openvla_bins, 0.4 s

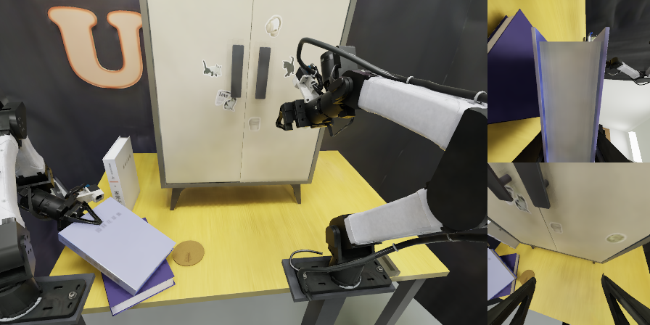R 135 -108 694, -36 10 93, 92 -14 37, 91. L -412 176 729, 90 42 9, 39 -71 -59, 35. Camera 683, 7 -85 -52

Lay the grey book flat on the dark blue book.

128 128 128 128 128 128 255 128 131 128 127 127 127 0
